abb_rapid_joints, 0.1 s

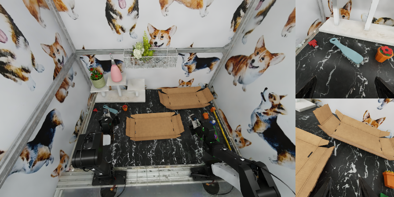R joints 7 59 12 24 -2 -20, 314 -259 109, 90 15 -41, 29 -91 30, 43. L joints 3 90 23 44 -9 -6, 389 350 90, 90 20 -39, 23 -97 3, 91. Camera -121 78 895, 65 -3 -76, -4 -100 0
T_ROB_R: MoveAbsJ [6.7,59.3,11.6,24.1,-2.1,-20.2], vmax, fine, tool0;
T_ROB_R: g_MoveTo 43.0;
T_ROB_L: MoveAbsJ [3.2,90.5,22.8,43.9,-8.7,-5.9], vmax, fine, tool0;
T_ROB_L: g_MoveTo 91.4;

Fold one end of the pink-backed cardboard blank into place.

T_ROB_R: MoveAbsJ [16.0,49.3,12.3,7.3,-4.1,-36.6], vmax, fine, tool0;
T_ROB_R: g_MoveTo 41.9;
